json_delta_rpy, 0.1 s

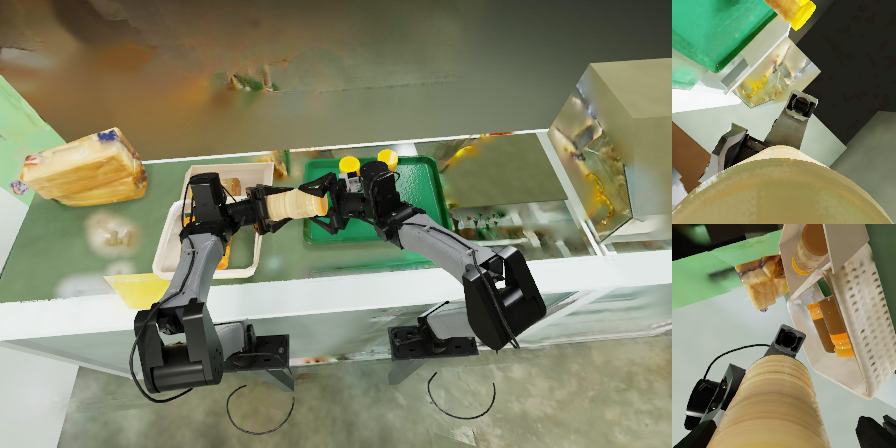R 285 49 218, 33 90 -28, -33 -16 -93, 83. L 282 93 226, 33 -92 -20, 70 10 71, 58. Camera -175 2 897, 50 -1 -86, -6 -100 -2

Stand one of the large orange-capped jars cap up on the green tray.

{"right": {"position": {"x": 0.0, "y": 0.4, "z": 0.5}, "grip": 0.73}, "left": {"position": {"x": 0.1, "y": -0.3, "z": -0.3}, "grip": 0.52}}
